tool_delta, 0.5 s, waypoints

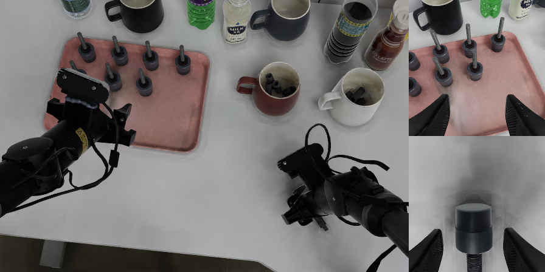R 191 923 207, -9 98 16, 86 0 51, 51. L -156 784 339, 29 67 68, 92 0 -39, 49. Camera 950, 0 94 34, 100 0 0

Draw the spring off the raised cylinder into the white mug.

R503500462499499499501 L500500501500499499501
